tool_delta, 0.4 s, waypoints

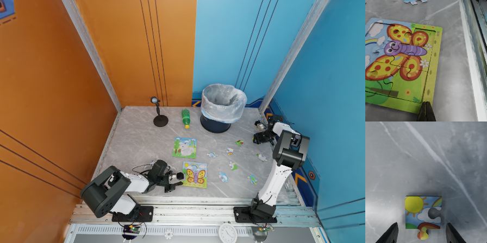R 509 877 551, -5 97 25, 98 0 20, 52. L -15 877 270, 80 59 5, 7 -1 -100, 0. Camera 897, 0 77 64, 100 1 0

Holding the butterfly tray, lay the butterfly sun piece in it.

R499501507500500499501 L499498501500500501500
